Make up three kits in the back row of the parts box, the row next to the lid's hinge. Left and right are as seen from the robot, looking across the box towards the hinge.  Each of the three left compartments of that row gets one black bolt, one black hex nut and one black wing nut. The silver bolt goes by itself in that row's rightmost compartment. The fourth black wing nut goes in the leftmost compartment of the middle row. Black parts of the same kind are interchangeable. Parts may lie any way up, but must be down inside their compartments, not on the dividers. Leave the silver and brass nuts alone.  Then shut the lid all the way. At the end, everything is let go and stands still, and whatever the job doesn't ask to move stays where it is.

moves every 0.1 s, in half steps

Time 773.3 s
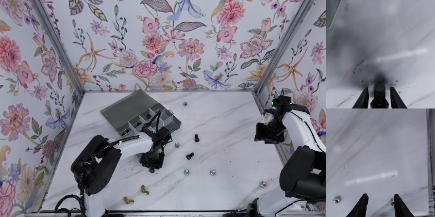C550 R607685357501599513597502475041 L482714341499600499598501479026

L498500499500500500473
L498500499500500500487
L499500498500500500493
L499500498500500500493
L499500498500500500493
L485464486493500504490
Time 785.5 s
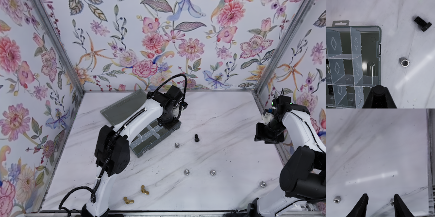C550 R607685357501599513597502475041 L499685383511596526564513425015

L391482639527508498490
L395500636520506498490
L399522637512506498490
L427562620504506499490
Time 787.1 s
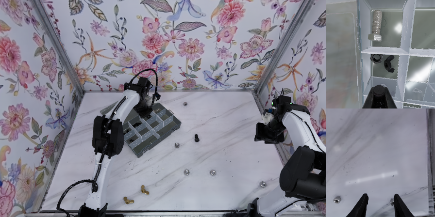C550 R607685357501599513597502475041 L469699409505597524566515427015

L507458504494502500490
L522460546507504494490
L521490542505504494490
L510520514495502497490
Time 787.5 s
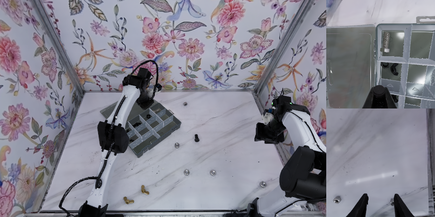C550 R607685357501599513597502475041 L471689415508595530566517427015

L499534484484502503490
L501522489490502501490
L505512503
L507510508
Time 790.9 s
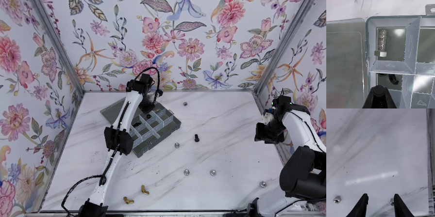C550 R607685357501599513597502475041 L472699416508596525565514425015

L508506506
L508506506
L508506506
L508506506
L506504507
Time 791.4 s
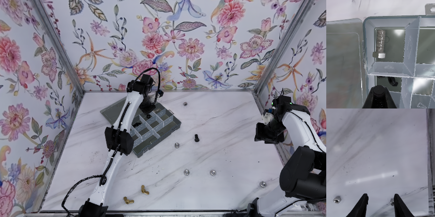C550 R607685357501599513597502475041 L473701416508597525565514425015

L502498506
L500492506
L499490504
L499490504
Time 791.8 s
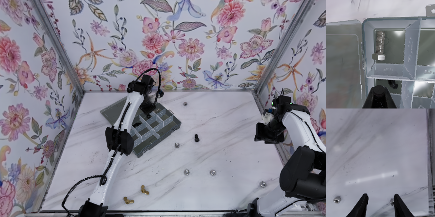C550 R607685357501599513597502475041 L474701416508596525564514425015

L499490502
L499492502
L499492502
L499492502
L496500499501498502490
L494510495497498503490
L491520492495498504490
L491528490491498505490
L491530490491498505490
L491528490490498503490
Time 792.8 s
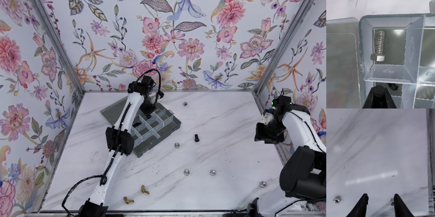C550 R607685357501599513597502475041 L474703416507597524564514425015

L493522490492498502490
L493520490492500502490
L495516489495500504490
L495508491
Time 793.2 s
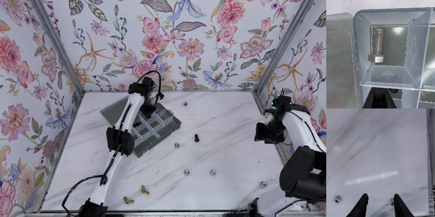C550 R607685357501599513597502475041 L473705416507597522564513425015

L495504491
L494502493
L494502493
L497500497
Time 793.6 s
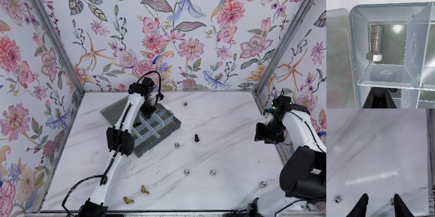C550 R607685357501599513597502475041 L473706415506598521564512424015

hold
L500496500
L499494502
L499494502
L501494504
L501494504
L501494504
L501494504
L501494504502500499514
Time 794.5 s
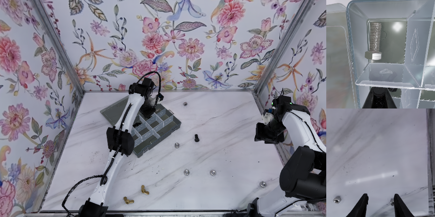C550 R607685357501599513597502475041 L473707414506598520564512424016

L501494504502500499511
L501494504502500499508
L501494502
L501494502
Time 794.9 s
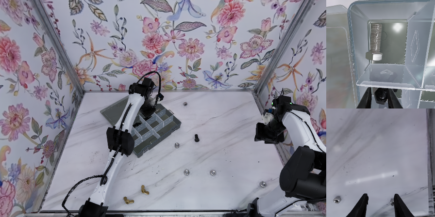C550 R607685357501599513597502475041 L473706415506598520564512424026

L500496500
L499480498
L501462496504500499500
L499436496508500498500
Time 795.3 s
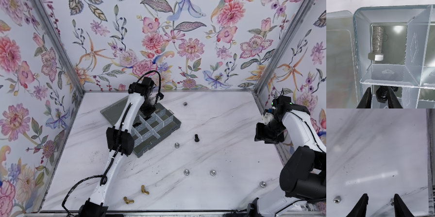C550 R607685357501599513597502475041 L473704415506597522564513425026

L498414494511500495500
L498400494513500494512
L498392492515500493512
L499414490511500497507
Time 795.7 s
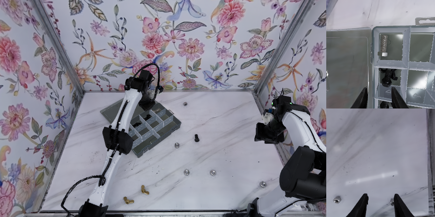C550 R607685357501599513597502475041 L473689416510594532565519426037

L498446488506500498500
L498484488
L497500489
L497500490
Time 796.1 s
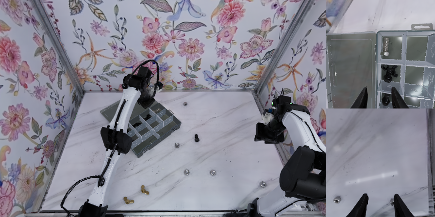C550 R607685357501599513597502475041 L473685416510593535565520427037

L497498490
L497498490
L496500493
L498498492
L498500494
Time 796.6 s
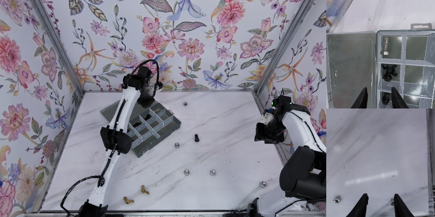C550 R607685357501599513597502475041 L473684416510593535565520427037

L498504494
L498512494
L499520496492500502500
L499522496492500502500
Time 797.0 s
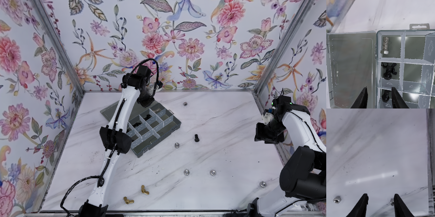C550 R607685357501599513597502475041 L473683415510594534565520427037

L499518498
L502506506
L502506506
L502506506
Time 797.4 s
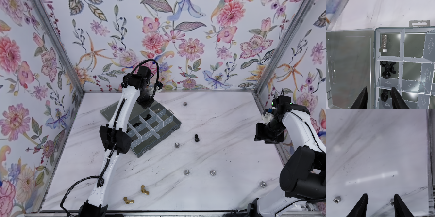C550 R607685357501599513597502475041 L473684415510594533565519426037

L506506505501498498500
L516510499499496496500
L532514495496490493500
L548526488491484490500
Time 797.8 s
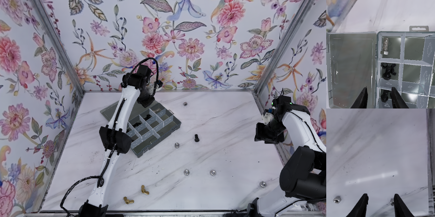C550 R607685357501599513597502475041 L474683415511593535568519429037

L570528481490478488500
L588514474491472484500
L597504469494466479500
L602496463493460477500
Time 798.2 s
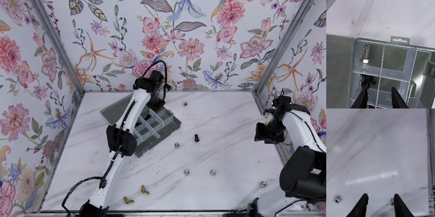C550 R607685357501599513597502475041 L488688411513594531576510436037

L604492458494456473500
L606498450490454474500
L606504441488452472500
L604510436486450473500
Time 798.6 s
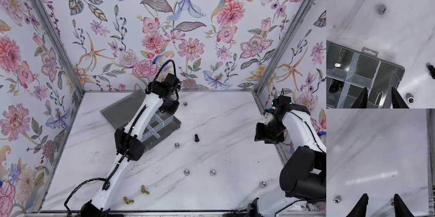C550 R607685357501599513597502475041 L504685404519593533586501449037

L599534427478450475500
L585564414467450481500
L577566416468452483500
L570558419472454483500
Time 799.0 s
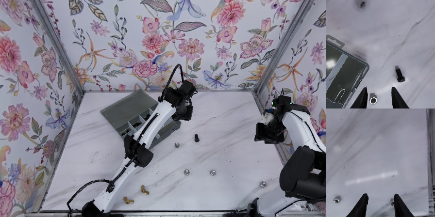C550 R607685357501599513597502475041 L521685393524592531594486468037

L559554424475458485500
L548552429477462486500
L536554439480468487500
L522552449483474491500
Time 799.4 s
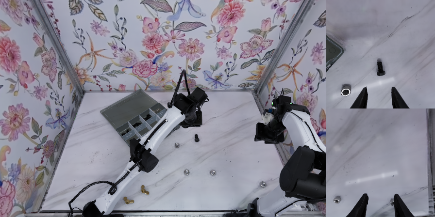C550 R607685357501599513597502475041 L532687382527593527596475488037

L509550462488480493500
L498546473491488497500
L492544479494492500500
L492546481496494499500
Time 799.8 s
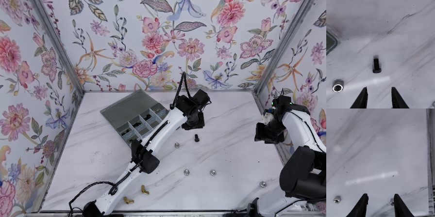C550 R607685357501599513597502475041 L534688380527593525596474494037

L493540483
L493524485
L497506489507500494500
L498496492508500491500
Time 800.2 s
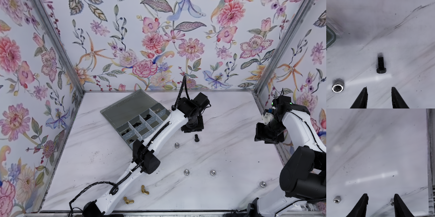C550 R607685357501599513597502475041 L533694379523595521597477497037

L500494494510500491500
L500494494510500491500
L500494494510500491500
L500494494510500491500
L500494494510500491500
L500494494510498491500
L500494494510498491500
L500494494510498491500
L500494494510498491500
L503490503503500497500
L506490505
L511488509505500496500
L515486514507500494500
L517488516507500494500
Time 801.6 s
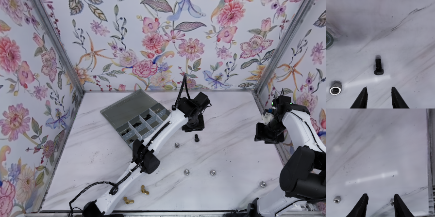C550 R607685357501599513597502475041 L534693380525594522597475496037

L517490516507500494500
L515494514507500494500
L514498511508500493500
L509502508508500493500
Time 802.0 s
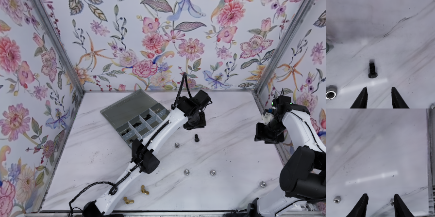C550 R607685357501599513597502475041 L537688382531591527595470494037

L502518501507498494500
L495536497505498496500
L491532492508498491500
L488526489511498488500
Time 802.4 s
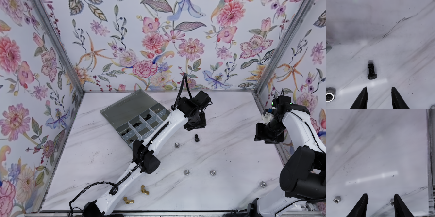C550 R607685357501599513597502475041 L537691382530592527595470495037

L483524484514498485500
L479522479516498483500
L475518474519498480500
L473516473519498480500
